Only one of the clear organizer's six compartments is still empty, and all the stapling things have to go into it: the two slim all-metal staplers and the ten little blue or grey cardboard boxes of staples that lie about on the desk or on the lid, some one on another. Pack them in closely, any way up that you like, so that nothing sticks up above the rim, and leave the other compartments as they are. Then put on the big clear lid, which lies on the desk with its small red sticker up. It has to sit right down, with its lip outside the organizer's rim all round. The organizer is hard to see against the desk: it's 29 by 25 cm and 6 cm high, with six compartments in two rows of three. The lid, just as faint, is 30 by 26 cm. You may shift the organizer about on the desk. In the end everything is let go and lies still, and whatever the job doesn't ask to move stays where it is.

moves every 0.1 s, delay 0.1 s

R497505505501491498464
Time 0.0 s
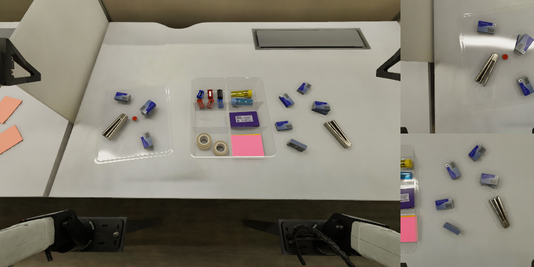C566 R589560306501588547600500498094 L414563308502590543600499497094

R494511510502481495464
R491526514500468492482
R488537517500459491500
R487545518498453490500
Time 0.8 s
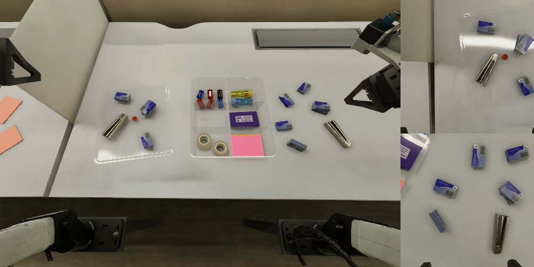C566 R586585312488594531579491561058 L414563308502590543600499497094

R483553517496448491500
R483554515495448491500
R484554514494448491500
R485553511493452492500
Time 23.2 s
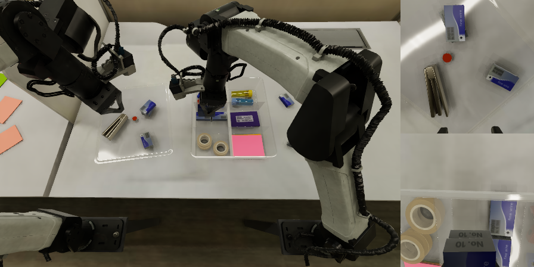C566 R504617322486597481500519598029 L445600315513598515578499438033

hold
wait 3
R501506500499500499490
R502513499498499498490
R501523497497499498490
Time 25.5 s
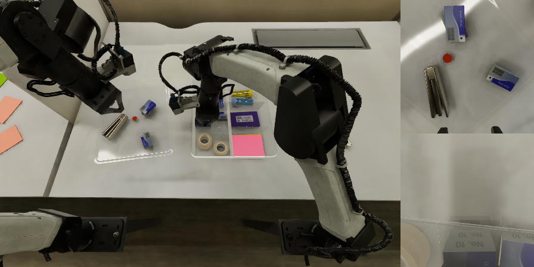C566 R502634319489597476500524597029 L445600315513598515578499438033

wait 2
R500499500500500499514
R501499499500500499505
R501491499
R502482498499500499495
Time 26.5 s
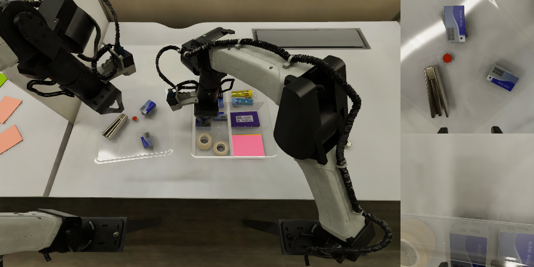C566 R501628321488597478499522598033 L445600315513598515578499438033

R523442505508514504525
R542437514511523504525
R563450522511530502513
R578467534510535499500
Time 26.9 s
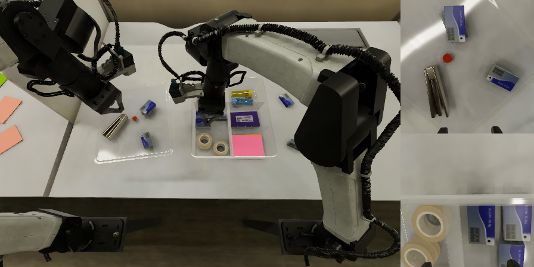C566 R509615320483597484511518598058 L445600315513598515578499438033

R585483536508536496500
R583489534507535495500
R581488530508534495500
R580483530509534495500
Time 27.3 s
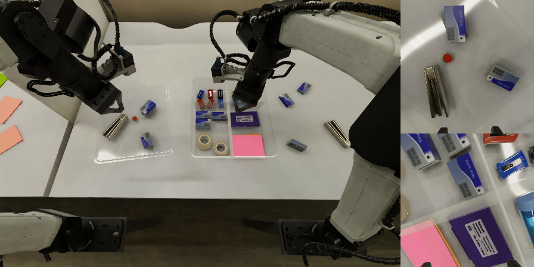C566 R536615328484598491546516587058 L445600315513598515578499438033

R581481533511535495500
R581481535512536495500
R578494532511534494500
R575503529510532494500
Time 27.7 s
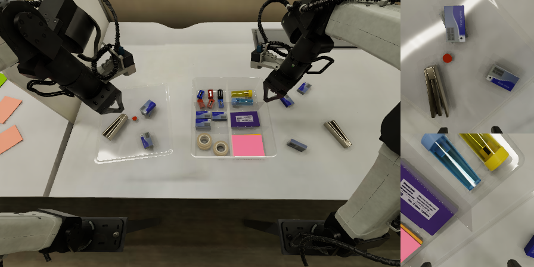C566 R561615337487599501574509566058 L445600315513598515578499438033

R562513521508527494500
R551520516506522495500
R536518512505516495500
R526514511504512496500
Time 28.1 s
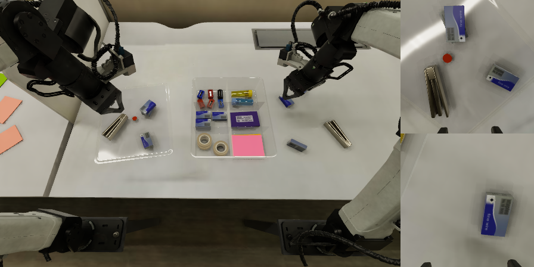C566 R576621339491599505587505549058 L445600315513598515578499438033

R518508510504509496500
R515505508503507497500
R514503505502506497500
R513502504502505497500
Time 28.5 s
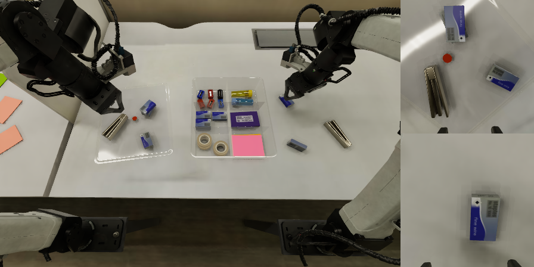C566 R577623341492599507589504545058 L445600315513598515578499438033

R513502503501505497500
R513501503501504497500
R511500503501504498500
R507500503
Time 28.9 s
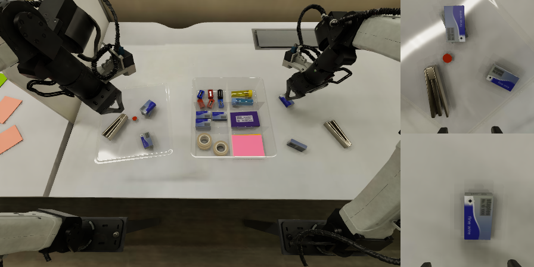C566 R580623341494599508590502543058 L445600315513598515578499438033

R503500502
hold
hold
hold
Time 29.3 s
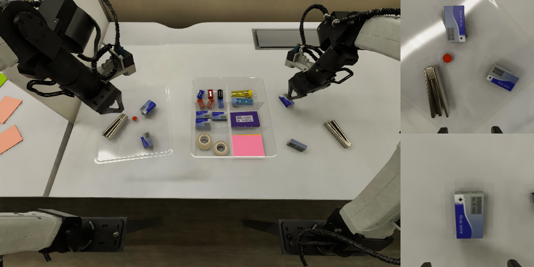C566 R581624341495599508591502541058 L445600315513598515578499438033

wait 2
R497506509
R494514516
R493521520501499500500
R493523520
R494518514503499500500
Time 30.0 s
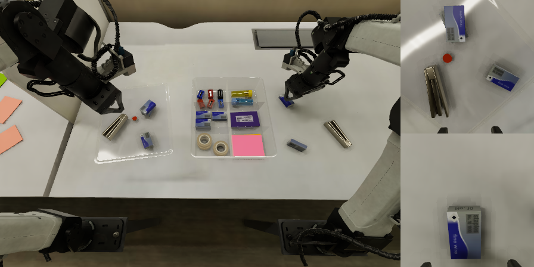C566 R581631345494600506591503541058 L445600315513598515578499438033

R494513511504498500500
R494508508503498500500
R494510504
R494510499
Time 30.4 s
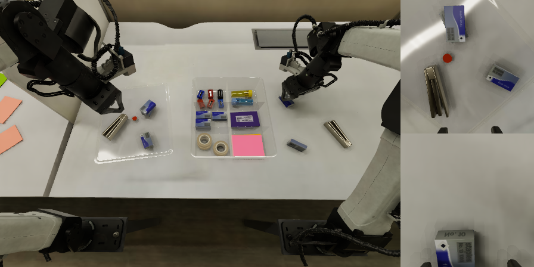C566 R581634348495599509591501540058 L445600315513598515578499438033

R494508497
R494505496
R494503497
R494503496
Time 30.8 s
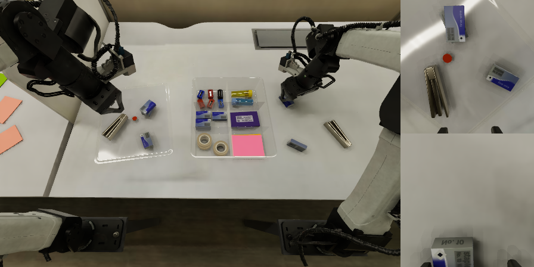C566 R581636348495599509591501540058 L445600315513598515578499438033

R494503497
R495502497
R497500499
hold
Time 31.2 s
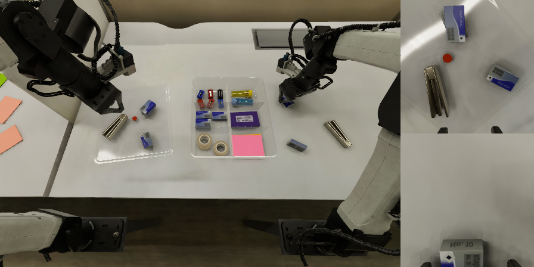C566 R579636347494599508591502542058 L445600315513598515578499438033

hold
hold
R500500499500500500460 L500500501500499500500
R500500499500500500460 L499500502501497500500
R500489498499500500477 L501503502501488500525
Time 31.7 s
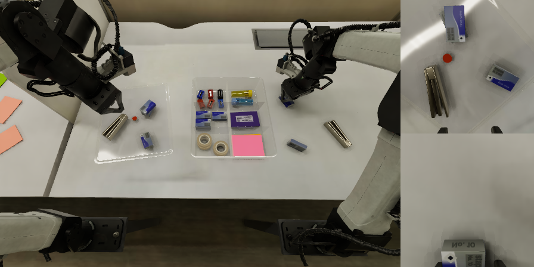C566 R579637347494600508591502542028 L445600315513598515578499438033

R500476498499499500487 L503507502501478500525
R498456498499497500487 L509515498501466500514
R497436498500496501487 L514521495502457501500
R485429489497481504490 L519525491501450501500
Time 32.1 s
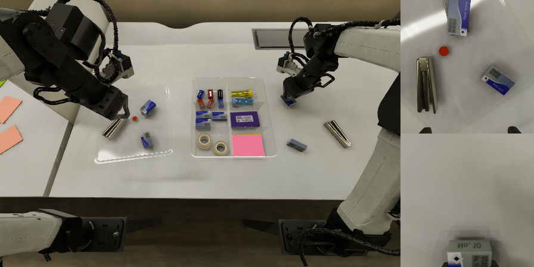C566 R579631347494600507590502542028 L447605311510599513591496459058

R474429476494467507490 L519527490501445501500
R457440469494460508490 L518527491501446501500
R444452467495458509490 L518527489500449502500
R433466464495462508490 L515524492500457503500
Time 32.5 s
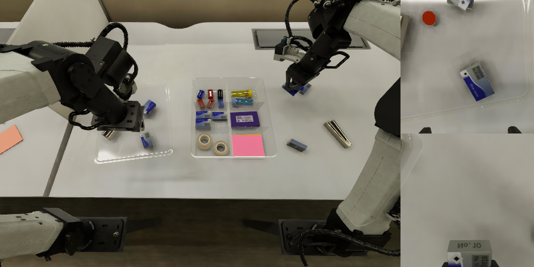C566 R570619344490599499572508569028 L454613304503599511600497505058

R428473465496465508490 L512523494500464503500
R427476464496468507490 L506521498500473504500
R429478463496470507490 L503519500500480505500
R434480465496472507490 L501513503501487505500
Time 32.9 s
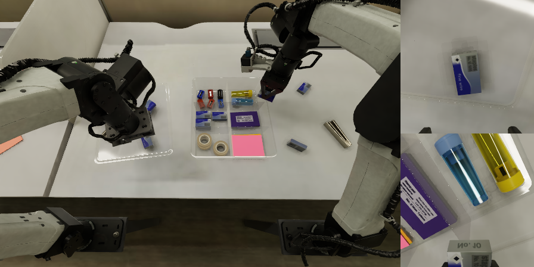C566 R546618335488599489543515589028 L458617300500600509594497533058

R438482467495473507490 L500511504501492505500
R444487471495477506490 L498510504501496505500
R447496472494480504490 L497509504501498505500
R453505472492482502490 L497509504500499506500
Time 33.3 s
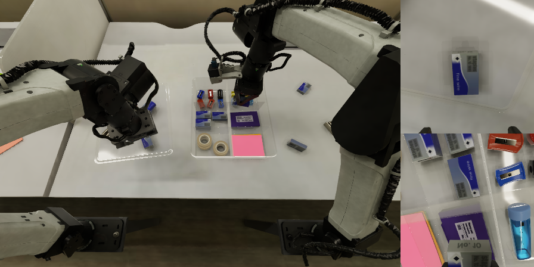C566 R525615328487598486516516597028 L458618301500600509592496538058

R458507474491483501490 L497509504500499506500
R470502480493488501490 L498507503500499505500
R480497485494492502490 L500503503
R492493488495496501490 L500499503
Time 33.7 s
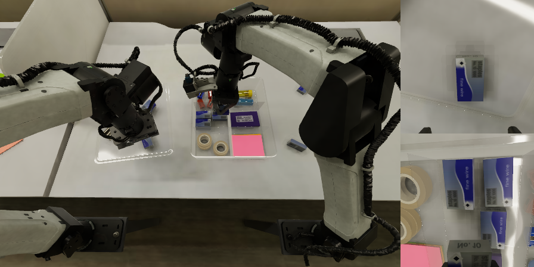C566 R513619323490598481502519598028 L458620301496599509592500539058

R498492491495498501490 L500499502
R500493491495499501490
R500494491495499501490
R500495491495499501490
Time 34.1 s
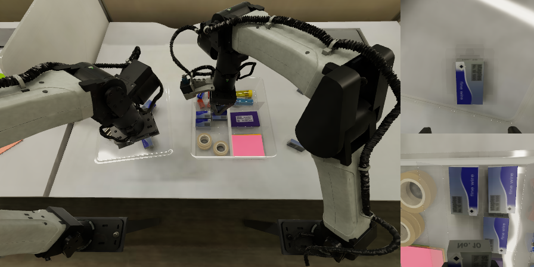C566 R512619323490598481501519598028 L457620302495599510592501539058

R500495492495499501490 L501499501
R500495493496499501490 L501499501
R500496494497500501490 L501499501
R500498496 L501499501
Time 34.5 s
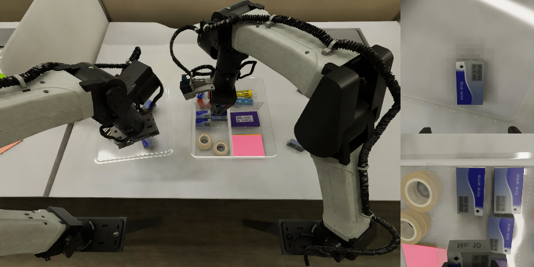C566 R512618321490597477500523597028 L457621302495599510592501539058

R500499498 L501499501
L501499501
hold
hold
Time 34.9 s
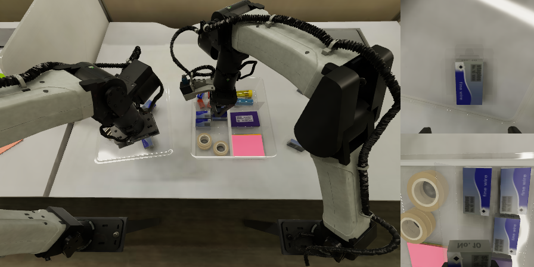C566 R512617321489597476500524597028 L458620302495599510592501539058

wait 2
R501506500 L499508506501500499500
R502513499 L497517511
R503521497 L496526511
R502524498 L494532509
R506516503505499503490 L493530503
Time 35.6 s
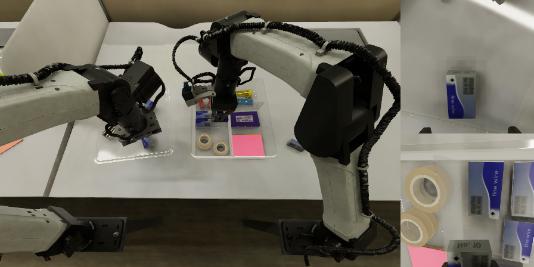C566 R514625317493595471501529596028 L458625305496599511592500540058

R509508508507499504490 L495526500
R506502510508500505490 L496520498
R503499510507500504490 L496517497
R502502510507500504490 L495513496
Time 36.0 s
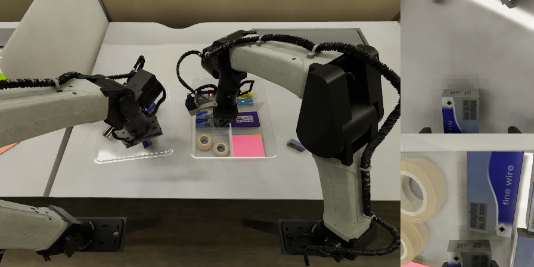C566 R516631316493595471499529596028 L458631306496599512592499539058

R501507509506500504490 L495510496
R500507508506501503490 L495508495
R499503509506501503490 L494508494497500501500
R500499508505501502490 L494508493497500501500
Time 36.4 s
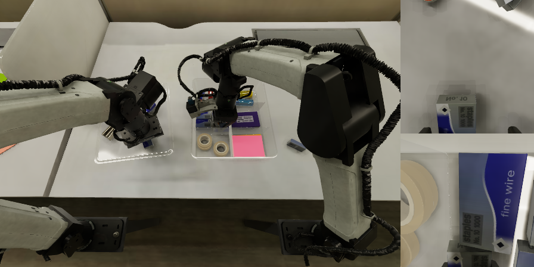C566 R515635317491596472498528596028 L458632306496599513592499539058

R501498507504501501490 L494507493497500501500
R502497506504501501490 L495506494
R502497506504501501490 L497503496
R502497506504501501490 L499501498
